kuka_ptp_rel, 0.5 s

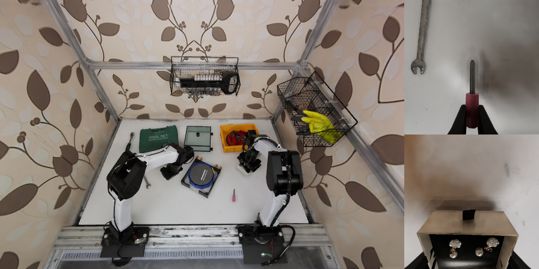R joints 1 107 72 -54 -1 51, 333 -293 35, -1 2 -100, -77 -64 0, 73. L joints -40 115 80 -67 -20 -84, 279 145 42, 4 39 -92, 68 -68 -26, 14. Camera -121 -35 885, 63 -1 -78, -1 -100 0

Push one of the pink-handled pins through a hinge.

R: PTP_REL {A1 9.34, A2 0.82, A3 9.10, A4 -8.16, A5 0.09, A6 9.40}
R: GRIP(70.8)
L: PTP_REL {A1 3.16, A2 0.29, A3 2.71, A4 -1.55, A5 4.47, A6 16.54}
L: GRIP(11.8)
